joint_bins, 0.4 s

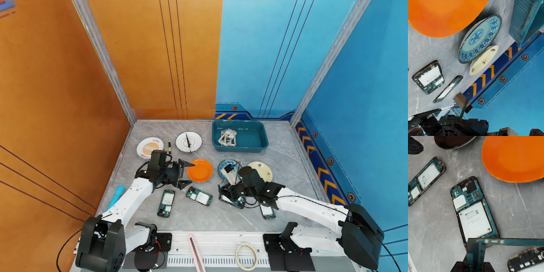R joints 47 70 36 -9 -18 21, 192 -21 120, 26 72 -64, 63 -63 -45, 14. L joints -12 68 40 -21 48 -88, 257 124 156, 30 -81 -51, 70 -18 69, 79. Camera -125 64 874, 65 0 -76, 1 -100 0

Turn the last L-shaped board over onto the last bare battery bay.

90 139 115 187 62 104 20 126 143 112 206 165 115 219
